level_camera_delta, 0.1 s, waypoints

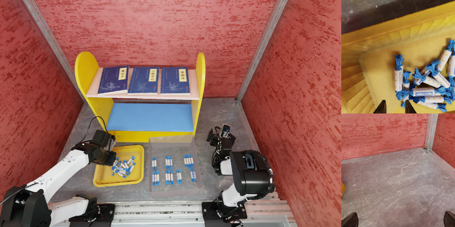R 275 772 494, 20 23 95, 98 5 -22, 93. L -321 802 343, 2 96 27, 99 3 -17, 21. Camera 887, -1 77 63, 100 1 0

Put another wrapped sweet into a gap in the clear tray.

R500500500 L502502506504503496500
